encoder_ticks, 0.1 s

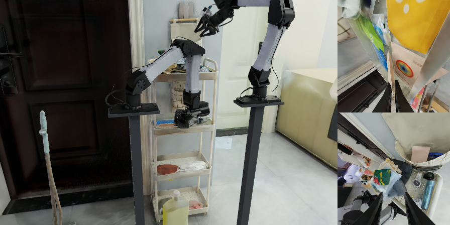R joints 22 74 77 -44 -24 19, 309 -91 527, 49 64 -59, 40 -77 -50, 46. L joints -69 151 60 1 -51 19, 231 51 51, 73 27 -63, -67 10 -74, 8. Camera -979 349 574, 92 -20 -34, -21 -98 0
2303,2886,2926,1548,1776,2261,46,1258,3763,2727,2055,1467,2259,8

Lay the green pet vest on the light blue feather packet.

2303,2886,2926,1548,1776,2261,46,1259,3765,2729,2063,1462,2260,14
